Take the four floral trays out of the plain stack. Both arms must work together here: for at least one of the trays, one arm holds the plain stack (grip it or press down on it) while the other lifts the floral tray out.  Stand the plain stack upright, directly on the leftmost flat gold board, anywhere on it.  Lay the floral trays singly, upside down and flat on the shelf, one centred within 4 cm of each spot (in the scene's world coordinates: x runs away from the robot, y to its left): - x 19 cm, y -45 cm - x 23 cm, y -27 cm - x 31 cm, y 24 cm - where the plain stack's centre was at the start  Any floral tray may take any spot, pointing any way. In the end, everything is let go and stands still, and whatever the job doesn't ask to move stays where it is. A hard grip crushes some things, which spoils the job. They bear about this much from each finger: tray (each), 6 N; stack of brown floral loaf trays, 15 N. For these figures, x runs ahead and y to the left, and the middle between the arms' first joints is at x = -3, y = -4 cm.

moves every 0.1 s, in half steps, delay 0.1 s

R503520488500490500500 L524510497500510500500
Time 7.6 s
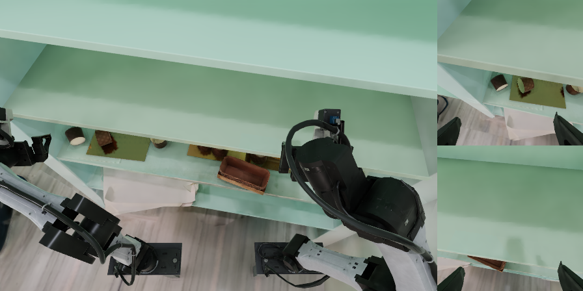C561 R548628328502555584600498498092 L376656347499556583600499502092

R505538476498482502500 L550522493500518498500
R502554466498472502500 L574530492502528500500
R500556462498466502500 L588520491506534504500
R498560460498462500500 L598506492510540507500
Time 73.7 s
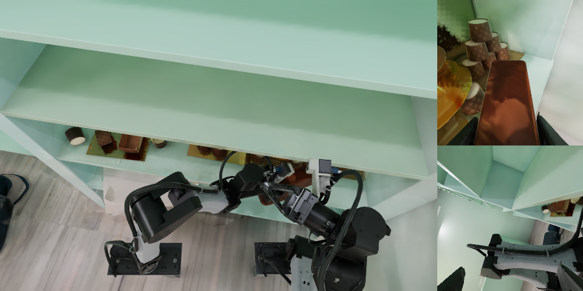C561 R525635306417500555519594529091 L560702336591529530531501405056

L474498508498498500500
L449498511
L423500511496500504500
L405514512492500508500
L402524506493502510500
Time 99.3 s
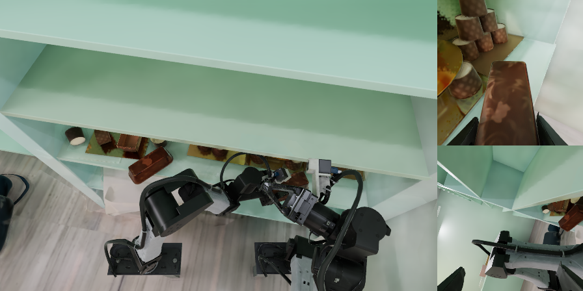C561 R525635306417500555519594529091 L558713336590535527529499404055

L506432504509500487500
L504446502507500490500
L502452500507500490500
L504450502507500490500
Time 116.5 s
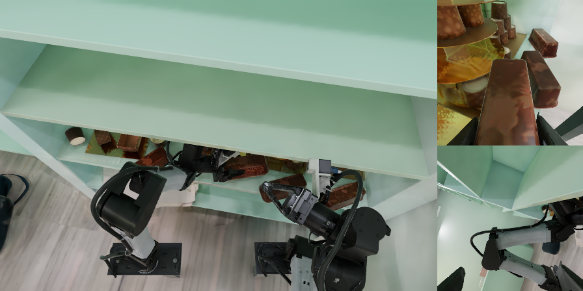C561 R525635306417500555519594529091 L521706350594532513515496401056

L472556476502516504500
L480562475498514504500
L483558477496510504500
L487552481496508502500
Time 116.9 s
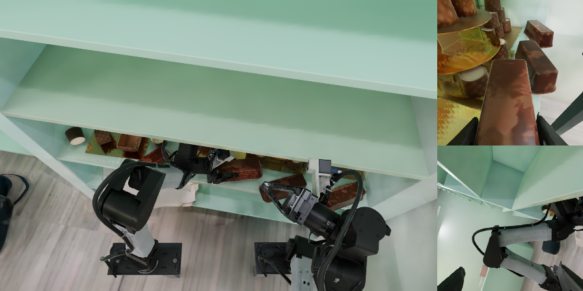C561 R525635306417500555519594529091 L517710349594533509510500400056

L491548483494508502500
L493548484494506500500
L495544484494506500500
L495544484494504500500
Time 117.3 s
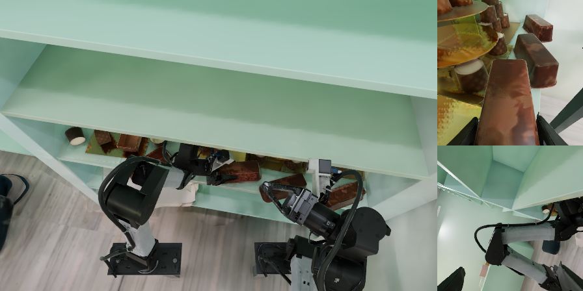C561 R525635306417500555519594529091 L517714349594533508508500400056

L495544482492504500500
L495542482492504502500
L495538480490504503500
L493532482492504502500
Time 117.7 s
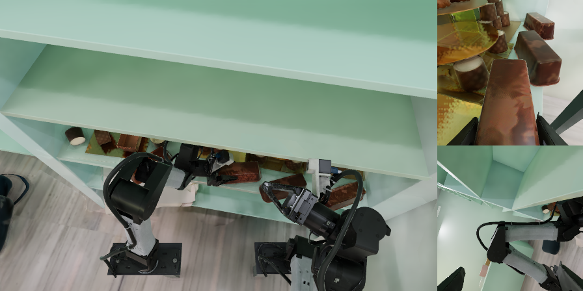C561 R525635306417500555519594529091 L517716349594533508508501400056

L493532482492504502500
L493532482492504502500
L495532482492504500500
L495524484494504500500
L497512488
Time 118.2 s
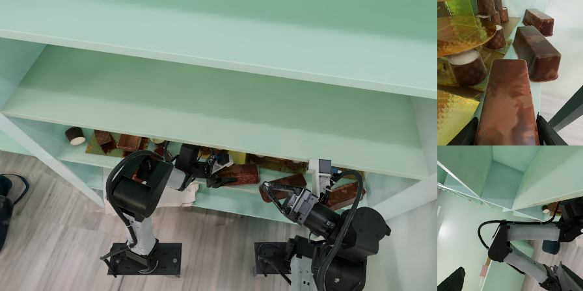C561 R525635306417500555519594529091 L517719348594534507508498400056

L498502494
hold
hold
hold
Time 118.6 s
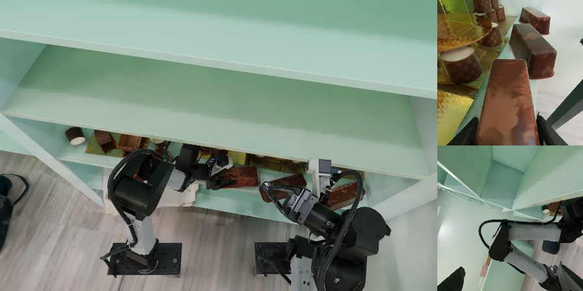C561 R525635306417500555519594529091 L517720347594534505506497400056

hold
hold
L498504504
L498508504
L498508504
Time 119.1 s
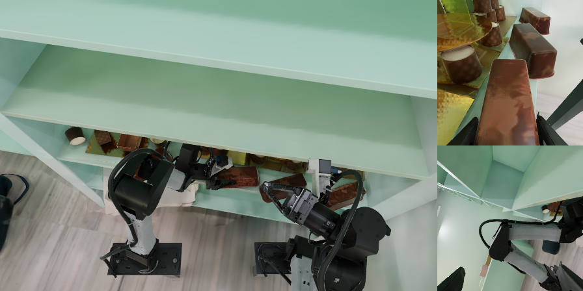C561 R525635306417500555519594529091 L516720347594534505506498400056

L498504502
hold
L498502502
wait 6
L500502502500500502518
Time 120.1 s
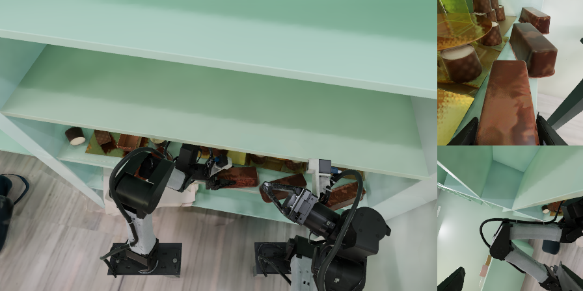C561 R525635306417500555519594529091 L516720347594533505506498400056

L500502502500500502518
L500500502500500500510
L502498504
L502498504
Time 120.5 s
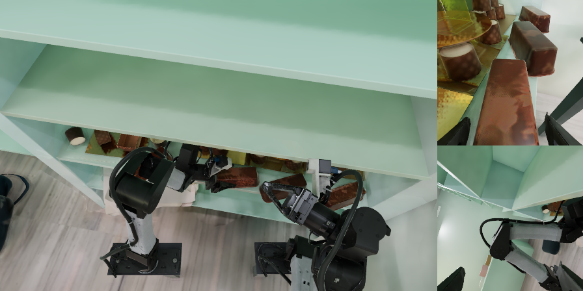C561 R525635306417500555519594529091 L516721347594534505506497400073

L502496504
L502480504
L502464504
L500440504
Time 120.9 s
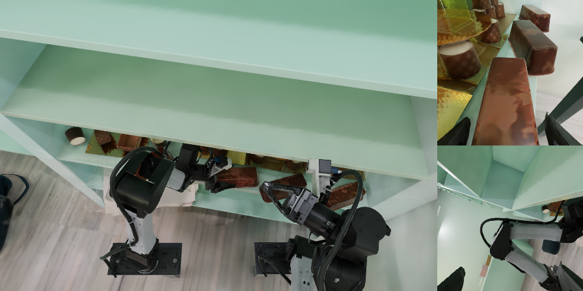C561 R525635306417500555519594529091 L516722346594535504506495400073

L503410510510500495500
L487408509514500495500
L470422504514500495500
L464438496514502495500
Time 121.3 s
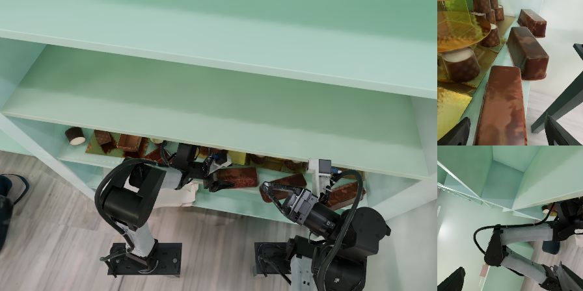C561 R525635306417500555519594529091 L513715345593537504508492401073

L478450495514504493500
L483460489514506493500
L481468485510506493500
L479472483508506494500
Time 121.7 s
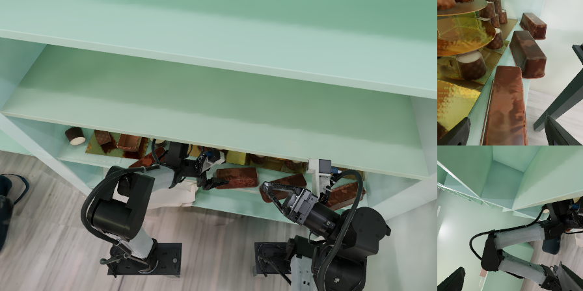C561 R525635306417500555519594529091 L508710345593537506509494401073

L483474481508506494500
L487478479508506494500
L487478479506506494500
L485478479506506496500
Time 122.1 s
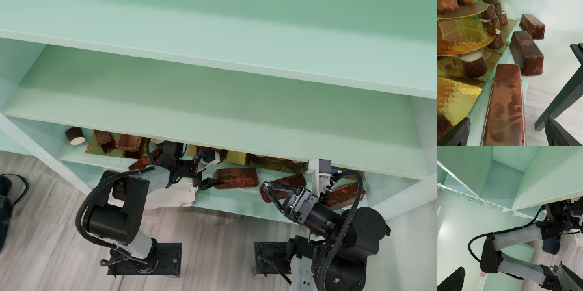C561 R525635306417500555519594529091 L505709345593536507509496401073

L485478481506506496500
L493478484508506494500
L499480488508506494500
L501482488506506494500
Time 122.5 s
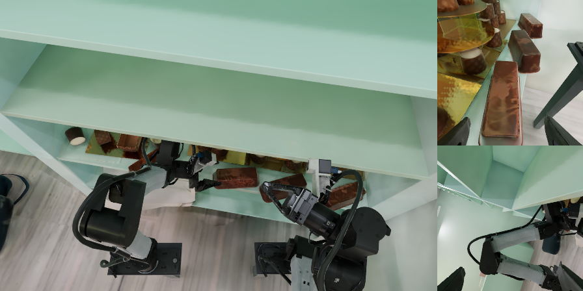C561 R525635306417500555519594529091 L503708344593536506509495400073

L501482488504504496500
L501482488504504496500
L501482488504504496500
L501486490504504496500
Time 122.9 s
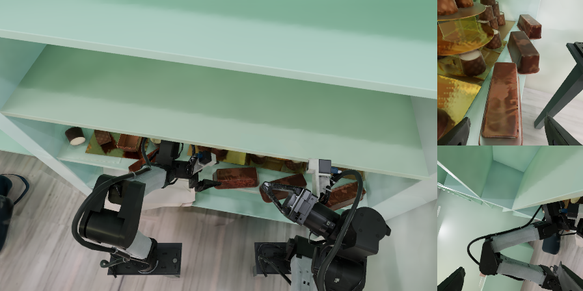C561 R525635306417500555519594529091 L503707343593535506508497400073

L502494492
L500498496
hold
hold
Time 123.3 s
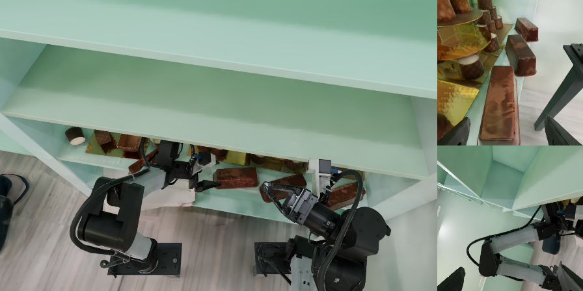C561 R525635306417500555519594529091 L503706342594534505506498400073

hold
hold
hold
hold
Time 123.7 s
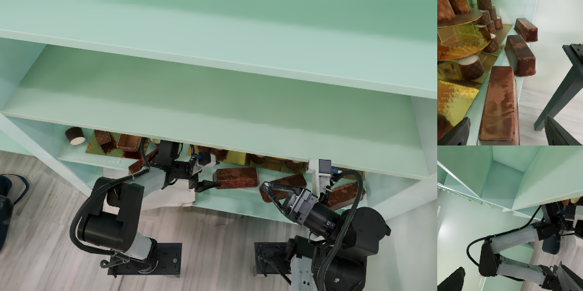C561 R525635306417500555519594529091 L503706342594534505506498400073

hold
hold
hold
hold
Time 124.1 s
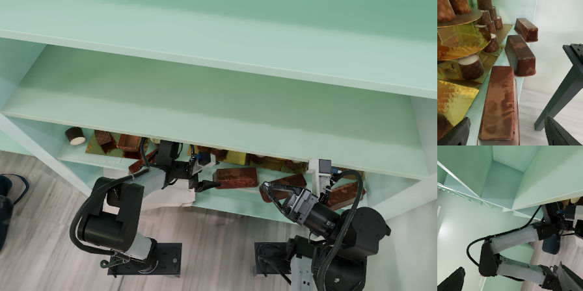C561 R525635306417500555519594529091 L503706342594534505506498400073

hold
hold
hold
hold
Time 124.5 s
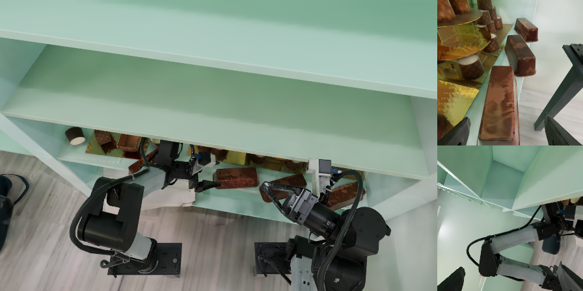C561 R525635306417500555519594529091 L503706342594534505506498400073

done
